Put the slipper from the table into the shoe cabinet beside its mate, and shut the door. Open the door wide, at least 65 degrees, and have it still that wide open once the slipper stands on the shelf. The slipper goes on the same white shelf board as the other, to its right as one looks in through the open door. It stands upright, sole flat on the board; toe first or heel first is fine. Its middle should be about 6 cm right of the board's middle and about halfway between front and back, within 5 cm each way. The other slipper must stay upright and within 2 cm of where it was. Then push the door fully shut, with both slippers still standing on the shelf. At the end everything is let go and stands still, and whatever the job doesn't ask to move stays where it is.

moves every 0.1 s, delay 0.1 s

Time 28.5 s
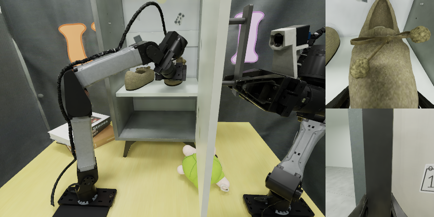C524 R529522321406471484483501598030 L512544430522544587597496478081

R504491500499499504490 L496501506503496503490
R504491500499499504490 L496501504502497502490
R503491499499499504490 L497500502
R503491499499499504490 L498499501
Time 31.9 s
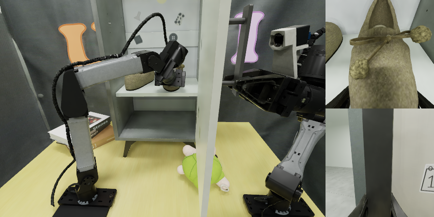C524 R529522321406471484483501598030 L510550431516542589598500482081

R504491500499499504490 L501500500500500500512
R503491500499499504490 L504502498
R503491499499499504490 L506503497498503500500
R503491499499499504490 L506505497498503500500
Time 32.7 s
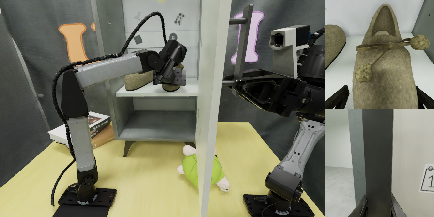C524 R529522321406471484483501598030 L509549432515540590599500483092

R503491499499499504490 L493497456
R503491500499499504490 L485492446
R504491500499499504490 L476489440498506502500
R504491500499499504490 L472489439497512503500
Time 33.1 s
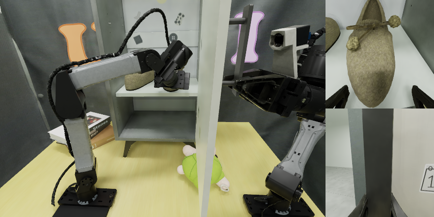C524 R529522321406471484483501598030 L511548415522543587597500475092

R504491500499499504490 L469492439495521504500
R503491499499499504490 L470500437493528506500
R503491499499499504490 L475510436493534508500
R503491500499499504490 L479516435493538510500
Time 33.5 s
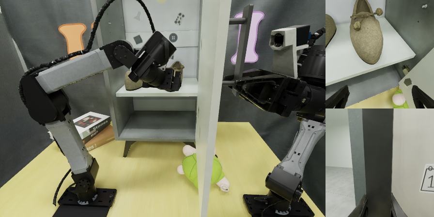C524 R529522321406471484483501598030 L503543395545546577587496452092

R504491500499499504490 L481521435494540510500
R504491500499499504490 L481522435494541510500
R504491500499499504490 L480525435495542509500
R503491499499499504490 L479525436495542508500
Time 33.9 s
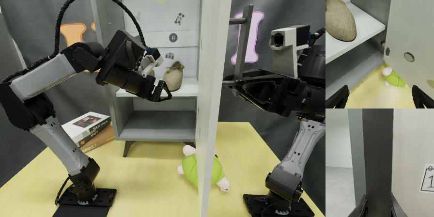C524 R529522321406471484483501598030 L496547375569553550561496421092

R503491499499499504490 L477527436496542507500
R503491500499499504490 L476526437496543506500
R504491500499499504490 L474527437496543506500
R504491500499499504490 L473527438496543505500
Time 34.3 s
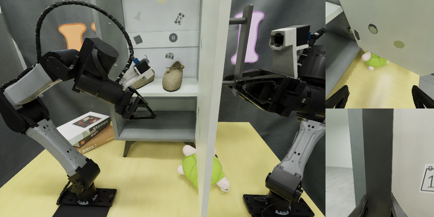C524 R529522321406471484483501598030 L487553356581557514522492403092

R504491500499499504490 L471527438496543505500
R503491499499499504490 L469527439496543504500
R503491499499499504490 L467524440495543503500
R503491500499499504490 L465522441495543502500
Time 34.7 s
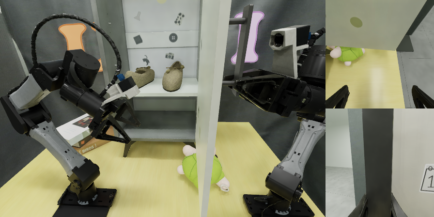C524 R529522321406471484483501598030 L477561339577560476480487403092

R504491500499499504490 L465522441494543501500
R504491500499499504490 L463520442494543500500
R504491500499499504490 L461518445493542500500
R503491499499499504490 L460515447492542499500
